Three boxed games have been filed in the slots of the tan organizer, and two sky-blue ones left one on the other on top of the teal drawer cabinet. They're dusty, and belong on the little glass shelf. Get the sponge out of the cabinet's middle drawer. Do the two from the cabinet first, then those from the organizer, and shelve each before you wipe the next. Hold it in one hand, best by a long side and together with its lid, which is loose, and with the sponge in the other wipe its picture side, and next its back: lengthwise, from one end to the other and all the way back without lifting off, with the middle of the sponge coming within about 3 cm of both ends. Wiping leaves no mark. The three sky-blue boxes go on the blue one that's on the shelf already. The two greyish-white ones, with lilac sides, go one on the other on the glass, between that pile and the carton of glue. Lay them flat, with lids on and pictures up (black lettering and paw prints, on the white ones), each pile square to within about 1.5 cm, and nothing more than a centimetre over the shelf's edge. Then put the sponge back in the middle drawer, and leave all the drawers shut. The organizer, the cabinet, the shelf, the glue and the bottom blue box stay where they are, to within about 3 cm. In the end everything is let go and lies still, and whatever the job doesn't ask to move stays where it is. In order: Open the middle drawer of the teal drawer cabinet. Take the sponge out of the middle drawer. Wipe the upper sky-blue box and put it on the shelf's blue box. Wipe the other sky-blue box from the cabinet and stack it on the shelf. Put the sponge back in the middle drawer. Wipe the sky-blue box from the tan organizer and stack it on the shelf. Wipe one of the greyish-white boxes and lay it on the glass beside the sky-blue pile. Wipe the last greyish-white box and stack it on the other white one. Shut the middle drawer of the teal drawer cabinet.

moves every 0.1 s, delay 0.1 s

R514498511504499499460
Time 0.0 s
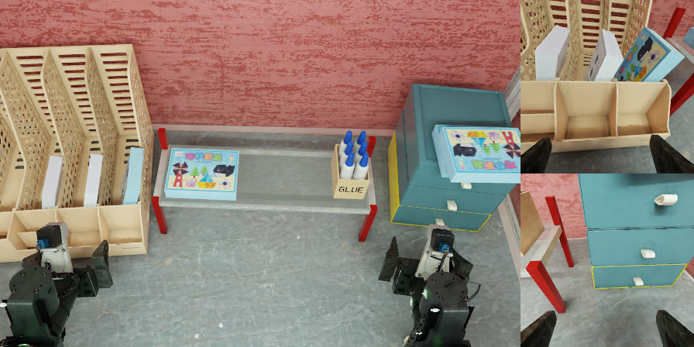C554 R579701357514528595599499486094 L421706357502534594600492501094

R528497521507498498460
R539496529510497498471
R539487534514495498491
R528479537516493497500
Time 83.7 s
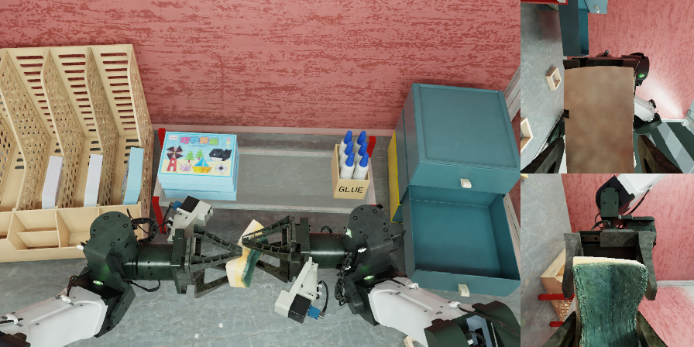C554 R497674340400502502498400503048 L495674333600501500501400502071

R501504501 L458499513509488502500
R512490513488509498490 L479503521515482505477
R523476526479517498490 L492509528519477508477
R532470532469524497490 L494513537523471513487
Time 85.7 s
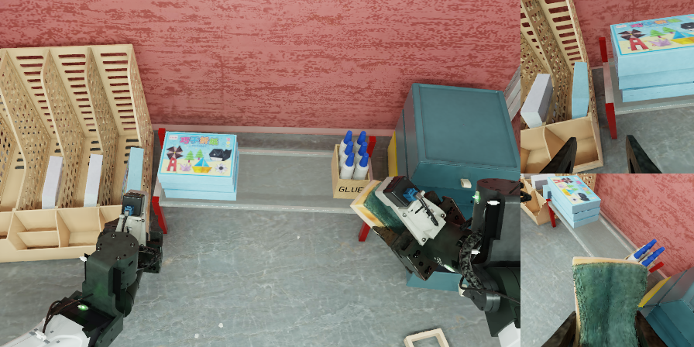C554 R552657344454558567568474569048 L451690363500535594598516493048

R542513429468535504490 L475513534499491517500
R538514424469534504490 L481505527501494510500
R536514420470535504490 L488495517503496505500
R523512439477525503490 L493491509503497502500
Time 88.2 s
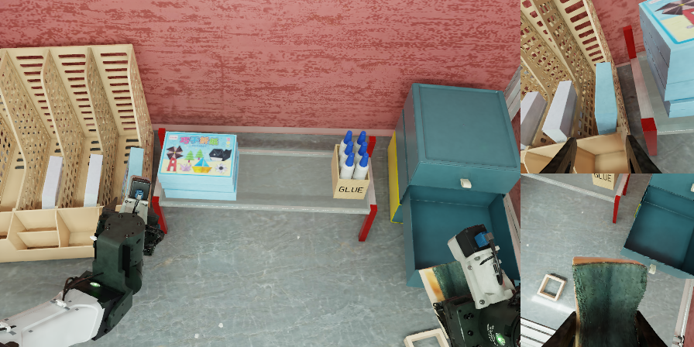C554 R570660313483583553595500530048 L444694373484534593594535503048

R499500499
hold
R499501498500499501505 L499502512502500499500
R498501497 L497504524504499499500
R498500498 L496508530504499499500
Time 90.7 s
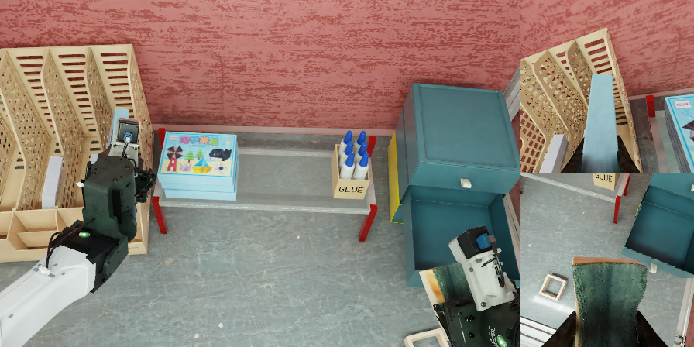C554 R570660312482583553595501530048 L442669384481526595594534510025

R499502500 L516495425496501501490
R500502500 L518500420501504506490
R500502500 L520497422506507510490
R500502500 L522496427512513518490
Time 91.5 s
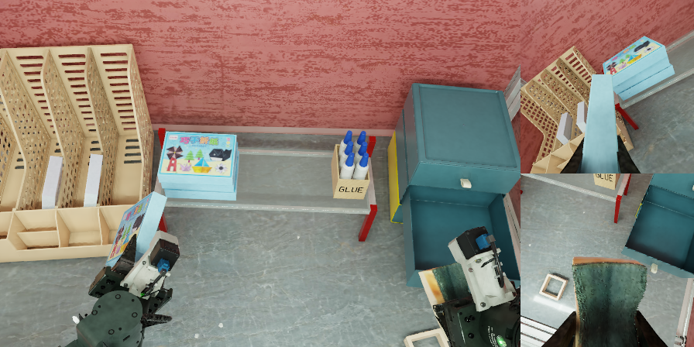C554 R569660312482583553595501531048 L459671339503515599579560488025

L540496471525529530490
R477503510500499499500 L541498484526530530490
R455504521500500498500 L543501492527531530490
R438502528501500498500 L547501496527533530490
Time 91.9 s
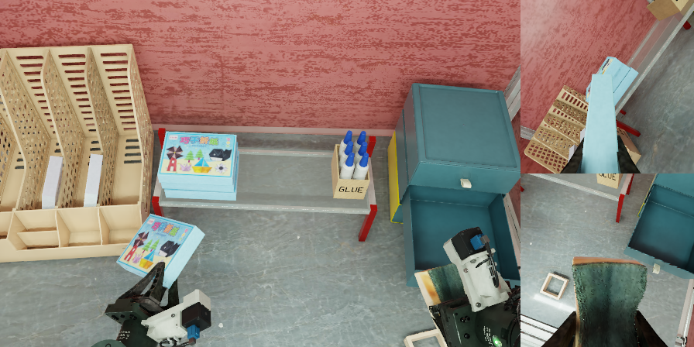C554 R565661312480583551594501535048 L470677332527504596550585482025

R441498534503507498500 L549498498528535528490
R443497538504511499500 L551498495528537528490
R442492539506512500500 L552503492527538528490
R440492536506510500500 L540492490523530518490
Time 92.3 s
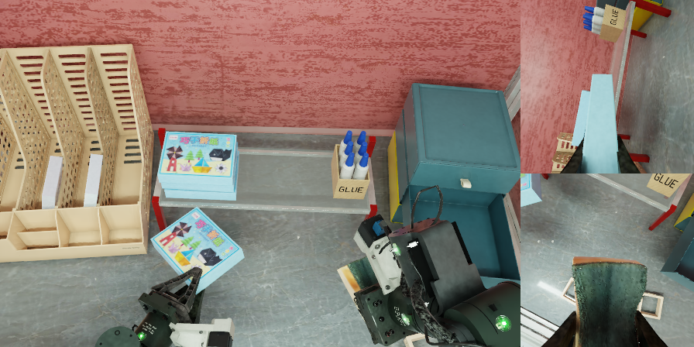C554 R541666318479588543590500544048 L481688335554506584513598485025

R439491535506509501500 L527481488518521508490
R440496532504507499500 L515476488513513500490
R441501528502506498500 L509477491510508497490
R441501526501504498500 L506479494508505496490
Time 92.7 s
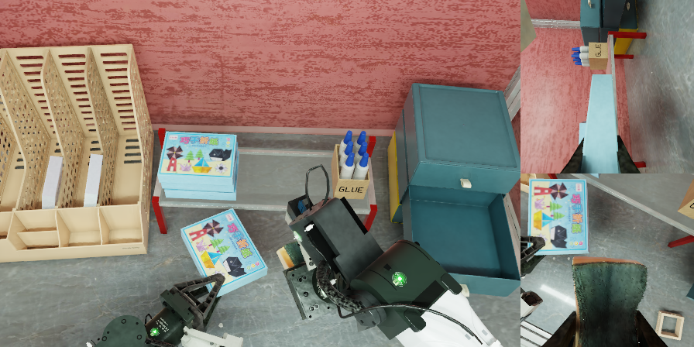C554 R519667326481589542590498544048 L489689333568506573497600495025

R440501525501503498500 L504481495506504496490
R463498518502504498500 L504482496506504496490
R486497511502505498500 L503483496505503496490
R504496504502506498500 L503483496505503496490
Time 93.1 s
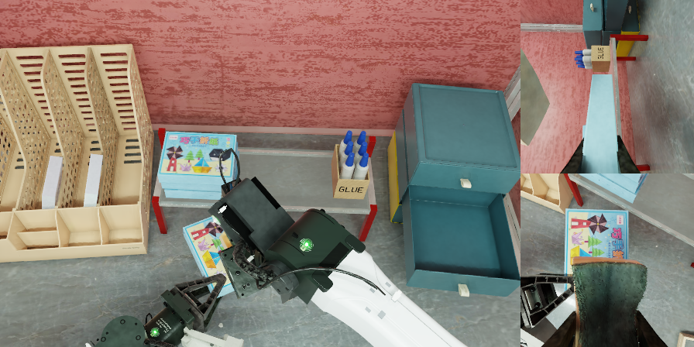C554 R500670332481590540588499547048 L489689333569504572497600497025

R507492505503505499500 L503483496505503496490
R505492506504505499500 L503483496505503496490
R504492506504504499500 L503483496505503496490
R504491506504504499500 L503483496505503496490
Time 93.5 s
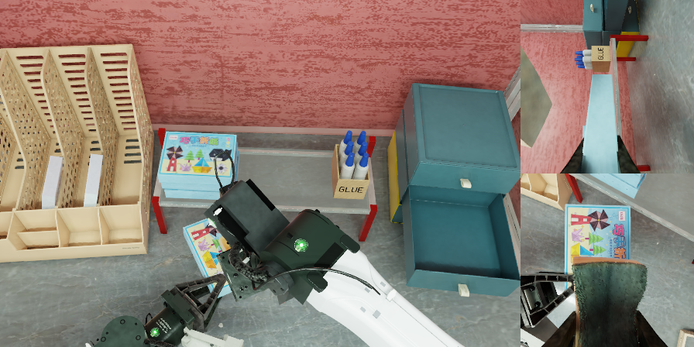C554 R500670332482590539589498546048 L489688333569504572497600497025

R504491506504504500500 L503483496505503496490
R504491507504504500500 L502484497504503496490
R504492507504504500500 L502486498504502497490
R504492507504504500500 L501489499503501498490
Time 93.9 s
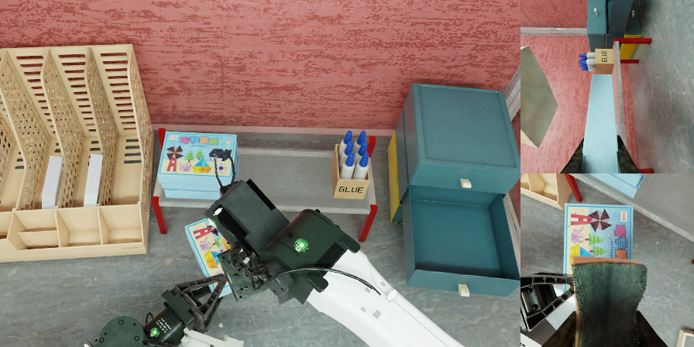C554 R500670332482590539589498546048 L490687332571502570499600499025

R504492507504504500500 L500493499
R503492506504504500500 L499495499
R504492506504504500500 L499496499
R503492506504503500500 L499496499
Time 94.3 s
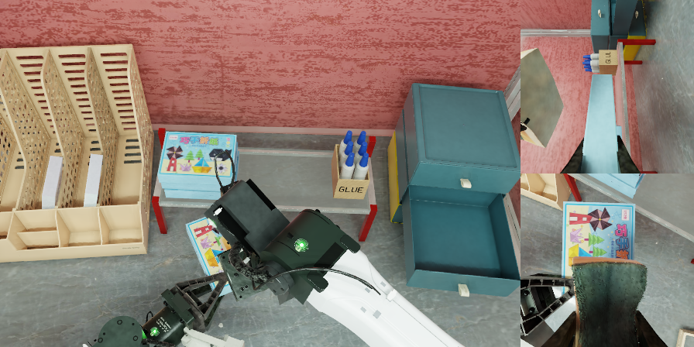C554 R501670332482590539589498545048 L490685332571500570500600500025

R503492506504503500500 L499496499
R502492505504503500500 L499497499
R502492505504503500500 L499497499
R502492505503503500500 L499497499
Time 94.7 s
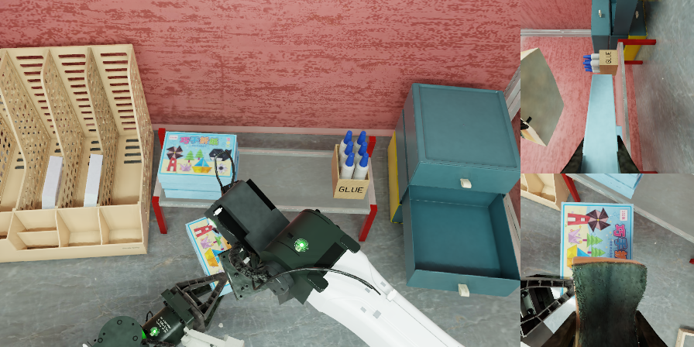C554 R501670332483590540589497545048 L490685332571500570500600500025

R502492505503503500500 L499497499
R502493505503502500500 L499497499
R502495504503502500500 L499497499
R502496504503502499500 L499498499
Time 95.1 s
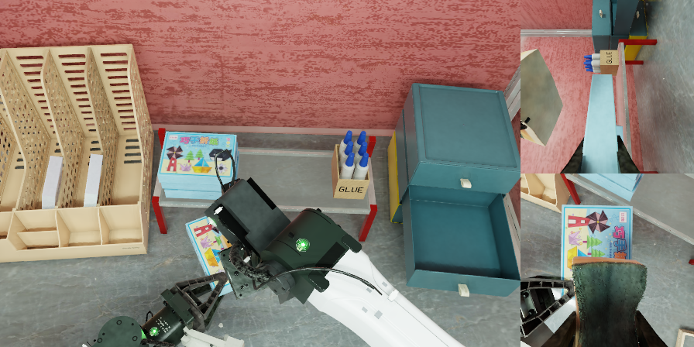C554 R501669332482590540590498544048 L490685332571499570500600501025

R502496504503502499500
R502496504503502500500
R503496504503502500500
R503507505505504500500 L499501501
R503517506507506501500 L499501502499500499490
R501527505504505502500 L499501504
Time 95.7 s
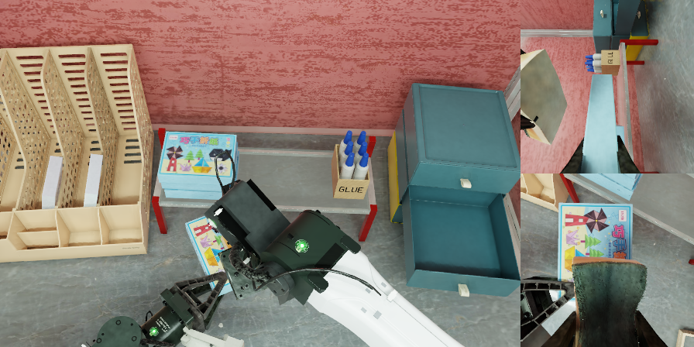C554 R502672332484590540590496544048 L490684332571499570500600501025

R497525506503504506500 L499501505
R495522508501504507500 L500501505
R496522508499503508500 L501501505
R490519519497501504500 L502497501500500498490
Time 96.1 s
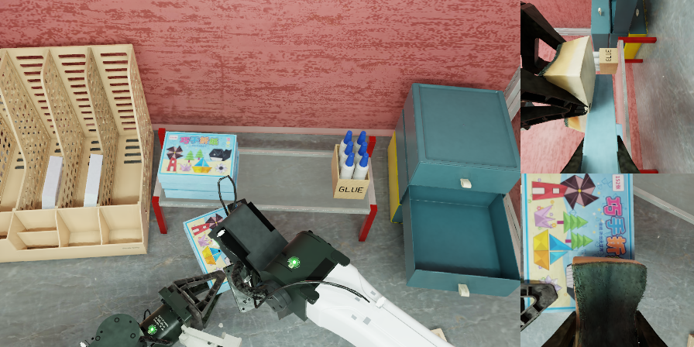C554 R503683332485590540591497541048 L489686333571501570499600500025

R485517530496499501500 L503493497502499497490
R479513540497499499500 L503489494503499496490
R478514544 L505488490503501495490
R480515546 L510485485505506495490
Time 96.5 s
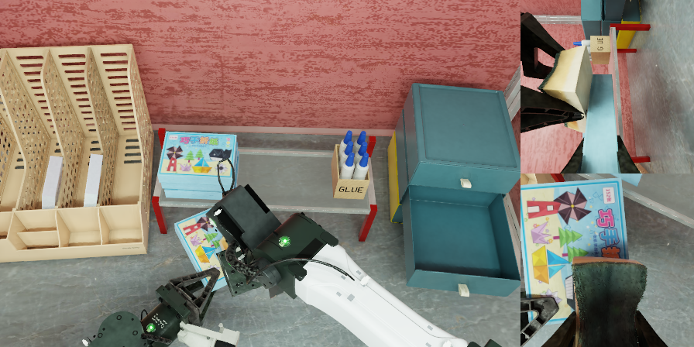C554 R498685340482591537591502541048 L487688335566505575496600496025

R482515542499498498500 L510483485505505494490
R483515539498498497500 L509481487506504494490
R483515537497497497500 L508480487506504494490
R490516523497498496500 L506480488506503494490
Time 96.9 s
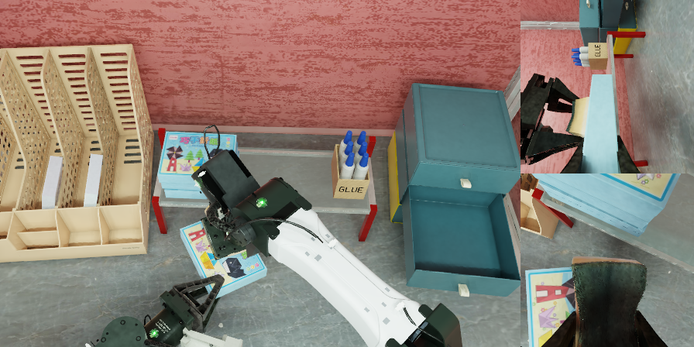C554 R491686355481590539591502541048 L488689332568506573495600496025

R498516509496498496500 L504480489506502494490
R509506486498500497500 L505481493505503494490
R514494475502502499500 L504480498506503494490
R518494466502503499500 L504479502506503494490
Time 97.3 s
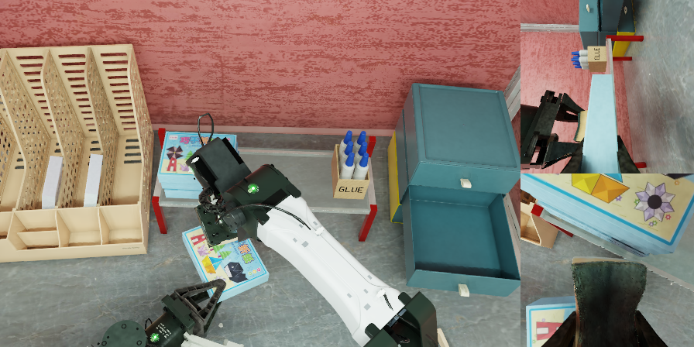C554 R490687359481590539591502542048 L489690331570507571495600495025

R519491463502503499500 L503477506507501493490
R515494466502503500500 L500477509507500494490
R515498468501503500500 L499480511506499494490
R516501469500504500500 L498482511506498495490
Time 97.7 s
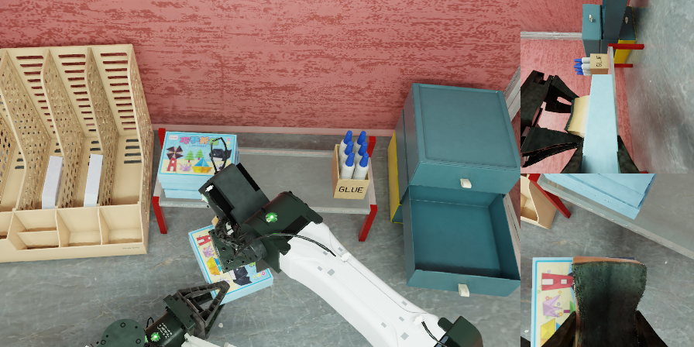C554 R496685347482590539591501541048 L490689330573506568496600496025

R517502468500504499500 L498482511506498495490
R518502467500504499500 L498482511506498495490
R519501466500503498500 L498482512505498495490
R514501477500503498500 L498482513505498494490
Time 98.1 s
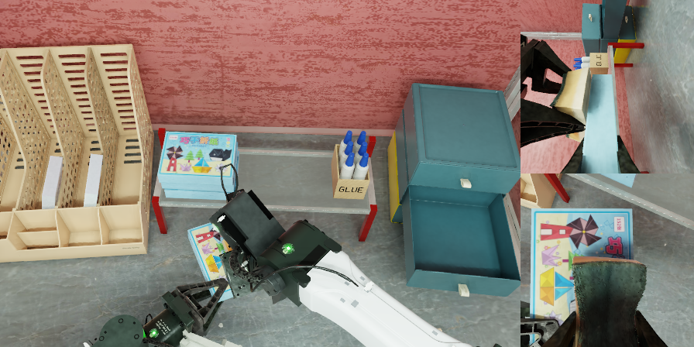C554 R501685337482590540592501540048 L490689331573506568496600496025

R509501488500503498500 L498483512505498494490
R506473493504502499500 L498491506503497496490
R506444492509501499500 L499501498501497498490
R506422491513499500500 L500500496485497482490
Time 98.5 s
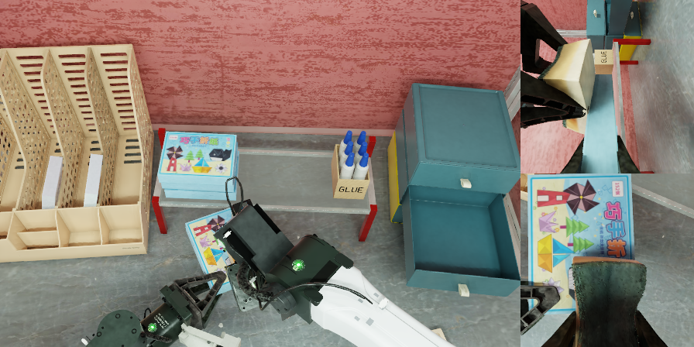C554 R502683332482590541592500539048 L489686333572502569499600499025

R507411493517497502500 L499502495467498467490
R516430493513494501500 L500506494453500454490
R521452494509491499500 L499506494445500448490
R523479496505487497500 L499507495442500444490
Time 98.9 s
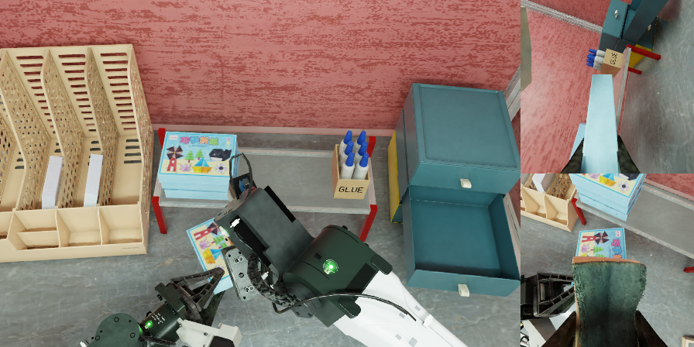C554 R502658330475582551590500544048 L489684333571498570527593475025

R520494499502483497500 L499508495440501443490
R519499499502480497500 L499512496438501443490
R515498499502478499500 L498514497438502442490
R514496496502476499500 L498514497438502442490
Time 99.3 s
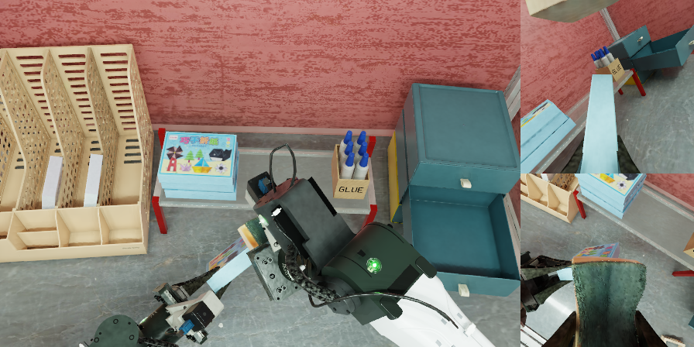C554 R510657330472583548583497555048 L489682333571497571565542437025

R515496493501475500500 L499514497438502442490
R514495493501475500500 L499513497438502442490
R514496491501474500500 L499513497438502442490
R513493492502474501500 L500512498439502442490
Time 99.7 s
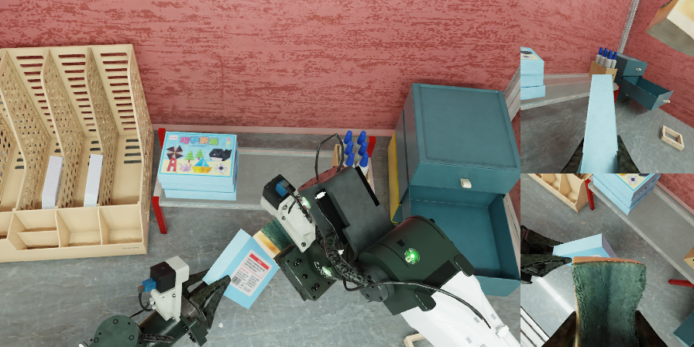C554 R516657330464584541571496571048 L489682333571497571566465433025

R512491492502474501500 L500510498439503442490
R509497493500475500500 L501509498440504442490
R506504495499476499500 L501507499441504442490
R500515496497481496500 L501507499456503458490
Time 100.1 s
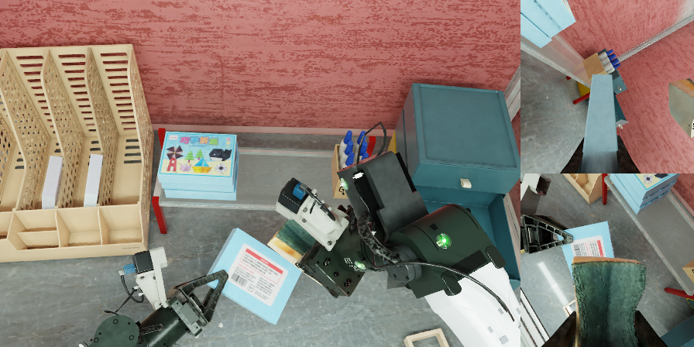C554 R521656330457584533555496583048 L489683333571497571528409469025

R496527497495485493500 L502507499472502474490
R491532498494490492500 L502507498484502487490
R489534499494494492500 L502507498491501494490
R490524499495496494500 L502508498494501497490
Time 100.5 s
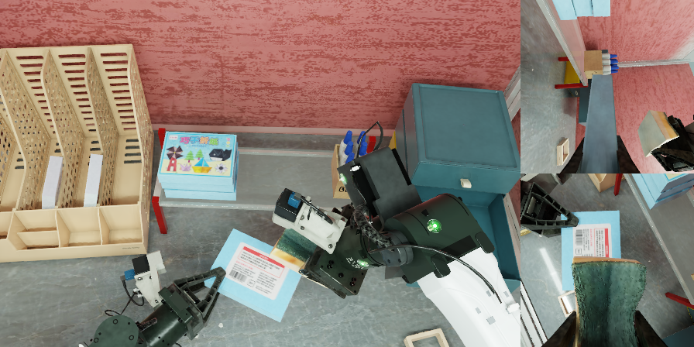C554 R521662330458588524544497590048 L489683333571497571501400495025

R495514501498498496500 L502507498495501498490
R499506503 L502507498496501499490
R499503502 L502507498497501500490
R499503502 L502507498497501500490
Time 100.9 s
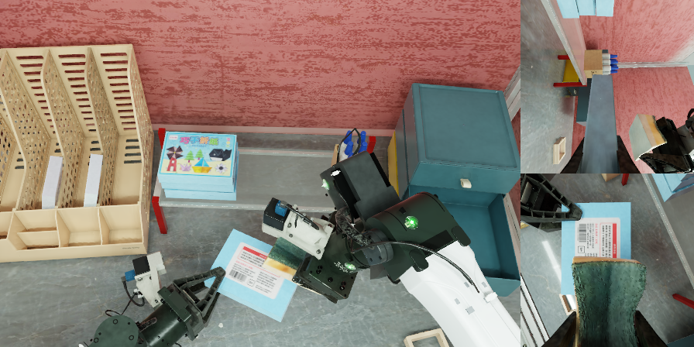C554 R520666329460590520542498591048 L489683333571497571499400497025

R499503502 L502507498497501500490
R499503502 L502507498497501500490
R499503502 L502508498497500500490
R499503502 L502507498497500500490
R498503502 L501507499
R498503502 L500507499
R498503501 L500507499
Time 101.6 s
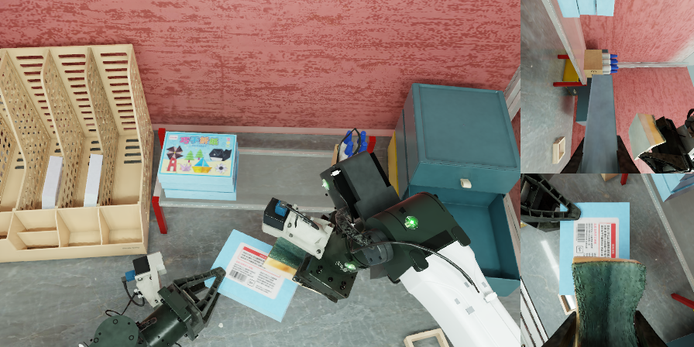C554 R520667330461590521542497591048 L489683333571497570499400497025

R499503501 L500507500
R499503501 L501507499
R499503500 L501507499
R499503500 L501507499
R499503500 L500507500
R499502501 L501507499
R499502501 L501507499
R499502500 L501507499
R499502500 L501507499
R499502500 L501507499
L500507499
L500506500
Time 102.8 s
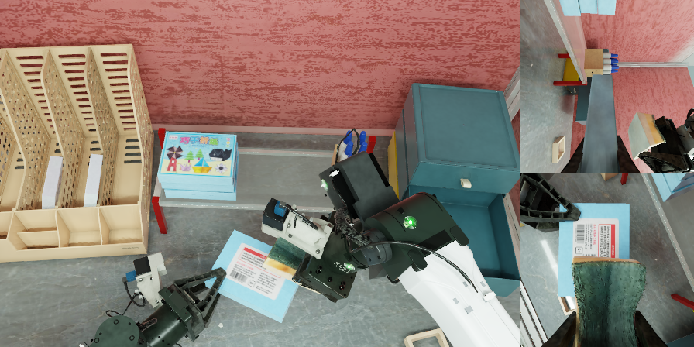C554 R520667330461590520542497591048 L490683332571498570499400498025

L499505500
L499504500
L499503500
L499503500
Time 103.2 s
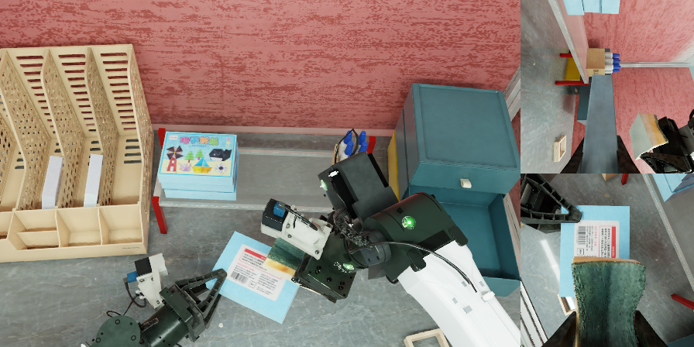C554 R520667330461590520541497591048 L490684332571499570499400499025

L499502500
L499502500
R500507500501500502500 L497503500
R501514500502500503500 L496504499
R501521500502500503500 L495504500
R499516501504499505500 L495503500
R497510502505499507500 L496501500
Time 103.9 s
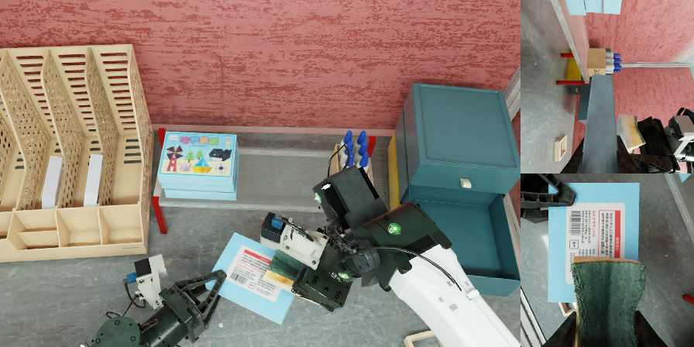C554 R520677329463592517541500591048 L490684332571499570499400499025

R496509503503499508500 L496500500
R496512502501499507500 L495499501
R496516502498500507500 L495496502
R483509510499500504500 L498492501502500498490
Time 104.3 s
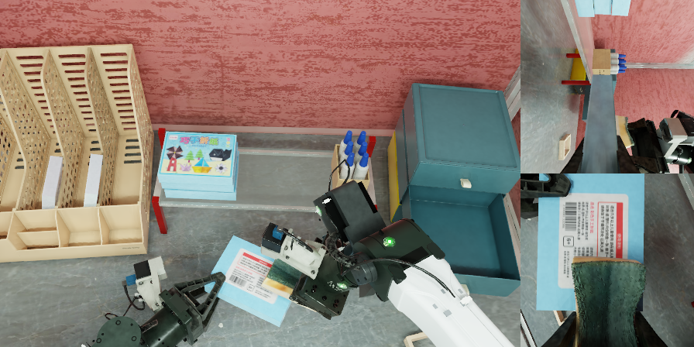C554 R520684329460590517541501591048 L489687332571503571502400502025

R470501518500500502500 L502487501504499497490
R461498522 L504484501505499496490
R458498520500500501500 L506482501506500495490
R461498516499501500500 L510480499506502495490
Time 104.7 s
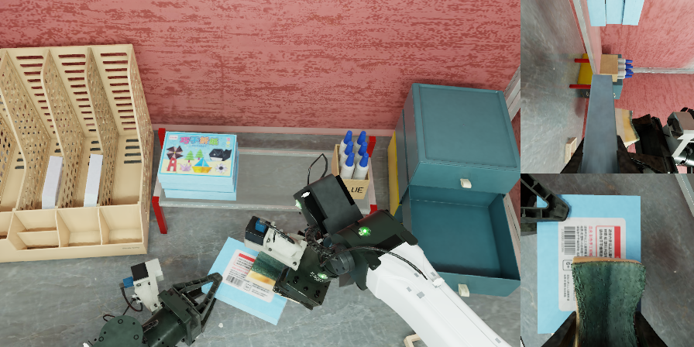C554 R512686334459590516539502592048 L488690333568507573505400505025

R463497516498501500500 L511478499507502494490
R463496517 L510477501507502494490
R465497516497502499500 L510477502506501495490
R478498509497502499500 L509477502506501495490
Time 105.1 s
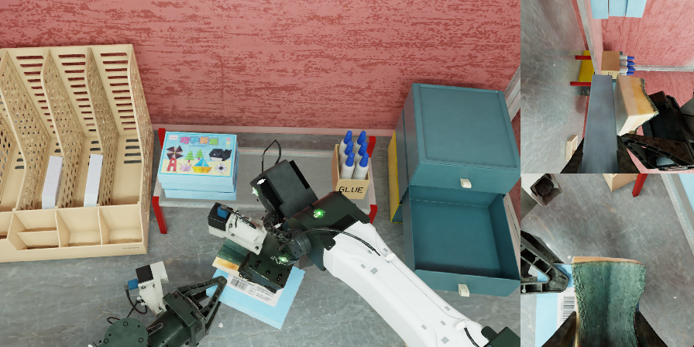C554 R498686340459590515537501593048 L489690332569507572505400505025

R491499502497503499500 L509478500506501495490
R517495490499503500500 L505479500506502495490
R532490484501502502500 L501479501506502495490
R543490477500502503500 L498478502506502495490
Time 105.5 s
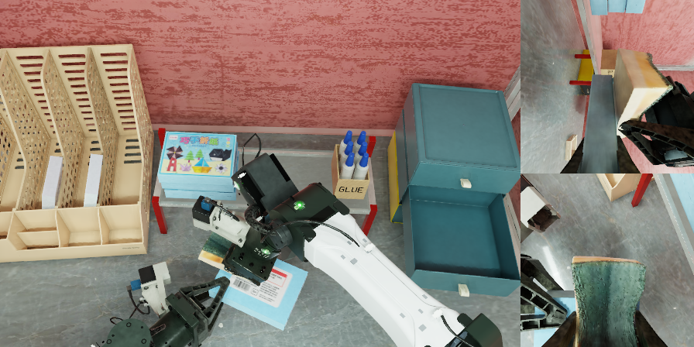C554 R495687342458590516538501593048 L491690331570507571505400505025

R547490474499502502500 L494476503507501494490
R544492477500502502500 L491477505506499494490
R539494478500501502500 L489477504506499494490
R540496475499501502500 L489478504506499494490
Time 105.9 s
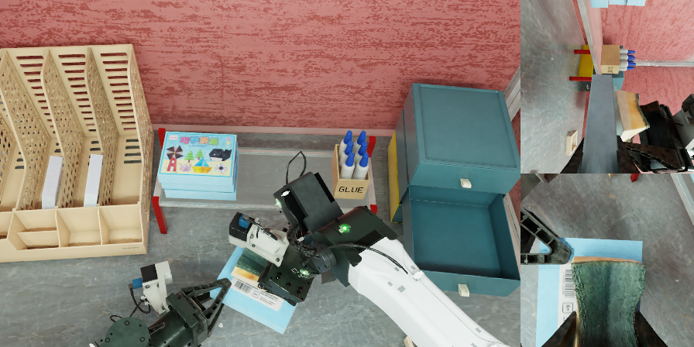C554 R509687334459590517541502591048 L491690331572507569505400505025

R543498472497502501500 L489477504506499494490
R530497478 L489477504506499495490
R516496485 L489477504506499494490
R505466491501498504500 L493484503505498495490
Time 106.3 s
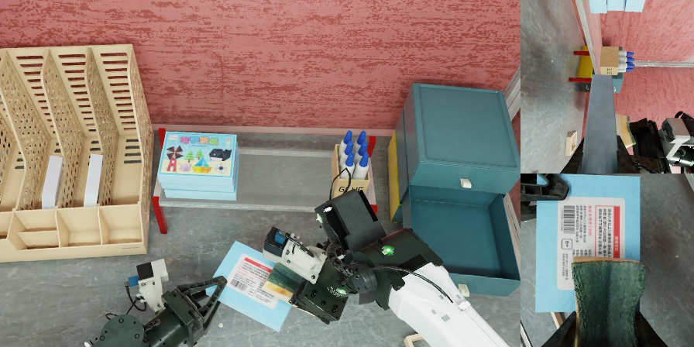C554 R520686328459590518544502590048 L489689332572506569504400504025

R505437493505497506500 L498493502504497497490
R507416493507498508500 L501482504519494513490
R510409491509498510500 L502476506532491530490
R524431482505506507500 L503472507542489544490
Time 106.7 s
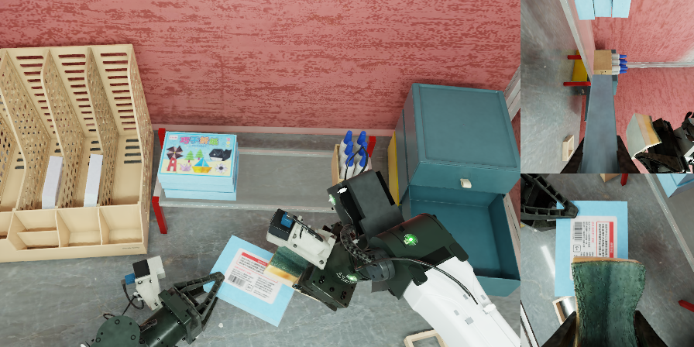C554 R520670330455586524542497590048 L489687332571502571507400496025

R537452477501513504500 L501468509548487551490
R550478474498522503500 L498476510547485557490
R557492477498528503500 L495485510545484561490
R563502475497533502500 L494486510543484564490
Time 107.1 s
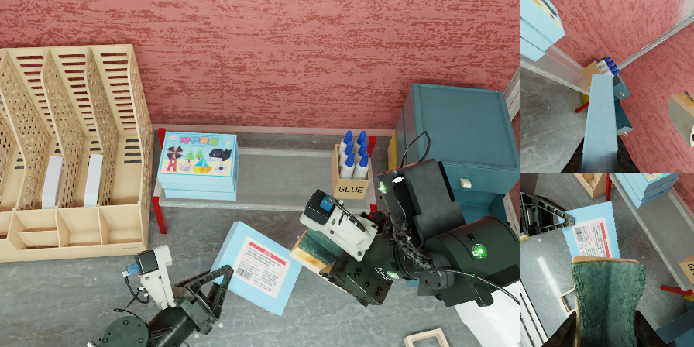C554 R531657326455583534554495584048 L491678333564498577548423458025

R565505474497534502500 L493484510543484565490
R564505476497535502500 L494482510541485566490
R563506477497535503500 L494482509540485567490
R561505479498534503500 L494482509538485568490
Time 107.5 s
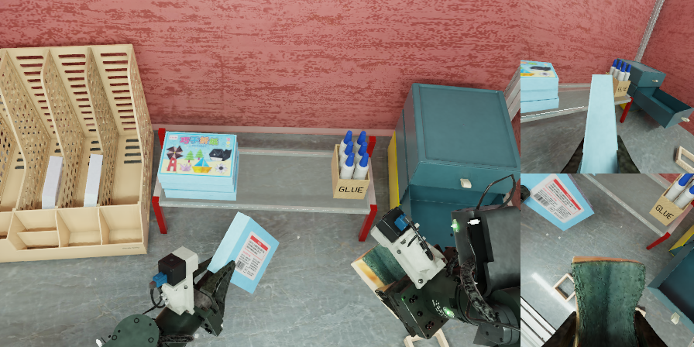C554 R552659319468583546579497561048 L491674335555499583582484445025

R560505480498533503500 L493481508536485569490
R539502485499522502500 L493481508534485570490
R518500489499511502500 L493480508533485570490
R501499493499503502500 L493480508531486572490
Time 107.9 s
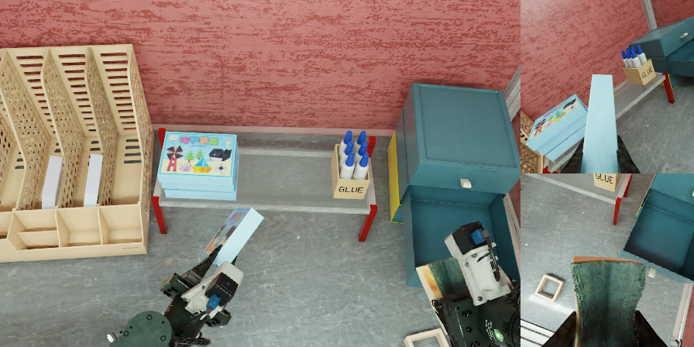C554 R570660314483583553595499532048 L491670337546500589575553461025

R499499494 L492481508528486573490
R499499495 L494487512522483569490
R499499495 L495494517517480564490
R499498495 L495500528509472549490
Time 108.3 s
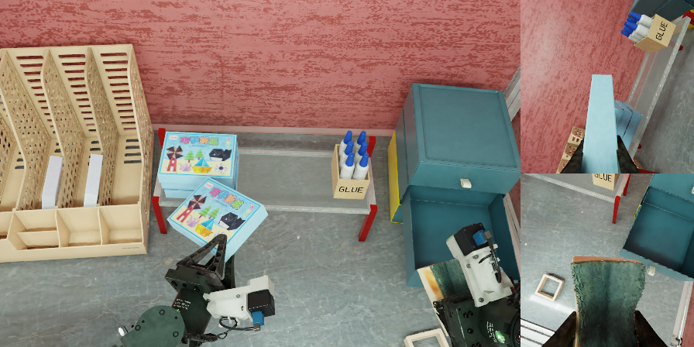C554 R570661314483583553595499532048 L491664339535500594529595490025

R499499495 L493506536502465536490
R499498495 L487506543499459522490
R499498495 L481502545498455512490
R499498495 L480501544499462506490
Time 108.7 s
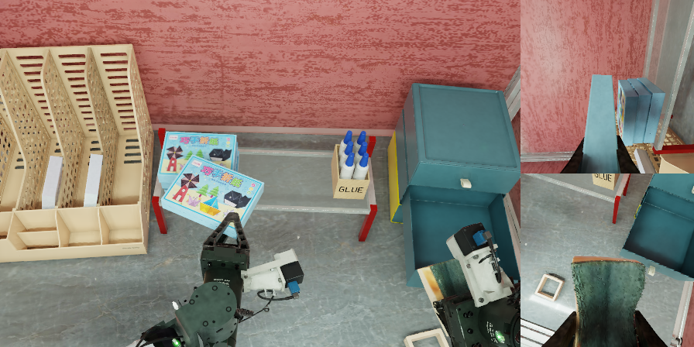C554 R570661314483583553595499532048 L493666351504501600498600499025

R499498495 L480504541499470502490
R499498496 L480509540499482502490
R499498496 L485511540499490501490
R499498497 L491508528499496501490
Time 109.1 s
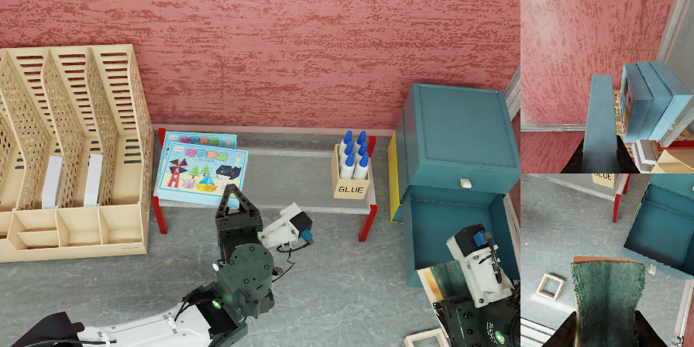C554 R570661313483584552595500531048 L490668364478500597498600499025

R499497497 L496503516
R499497497 L500499507
R499497498 L501497504
R499497498 L501497504
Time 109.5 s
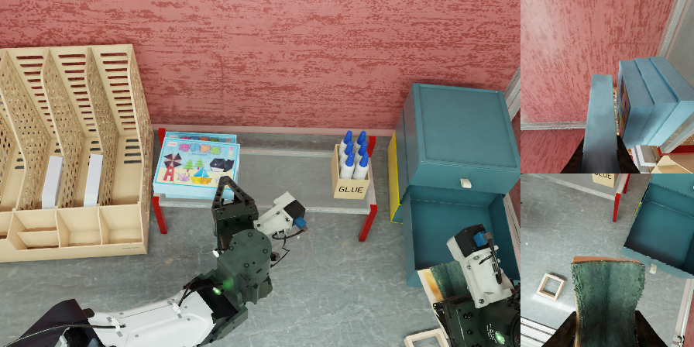C554 R570661313483584552595500531048 L488670368474501597498600498025

R499497498 L501497504
R499497498 L501497504
R499497498 L501497504
R499497498 L501497504
R499497498 L500498504
R499498499 L499501503
L499503503
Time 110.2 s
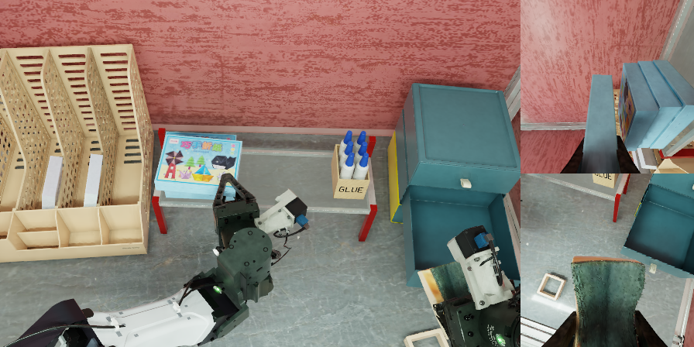C554 R570661313483583552595500531048 L489668369475500597499600500025

L498503502
L498503502
L498504502
L498504502
L498504502
L498503502
